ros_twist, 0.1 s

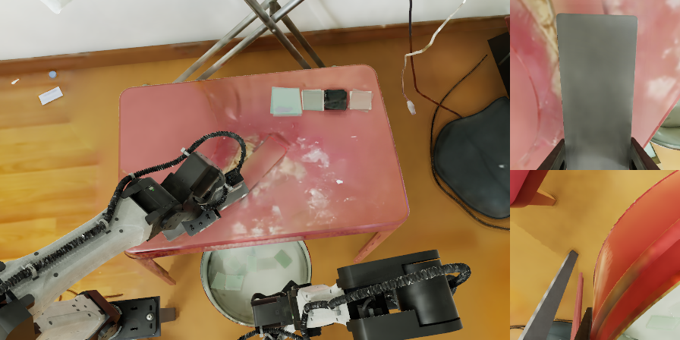R -16 -96 -95, -1 -2 -100, 74 67 -3, 4. L 212 87 68, 22 -19 -96, -89 -44 -12, 52. Camera 3 -9 856, 33 -3 -94, -11 -99 -1

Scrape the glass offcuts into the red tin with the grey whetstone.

right_twist: {linear: {x: 0.000, y: 0.000, z: 0.000}, angular: {x: 0.00, y: 0.00, z: 0.00}}
right_gripper: {position: 0.000}
left_twist: {linear: {x: 0.064, y: 0.075, z: 0.018}, angular: {x: -0.06, y: 0.09, z: 0.42}}
left_gripper: {position: 0.011}
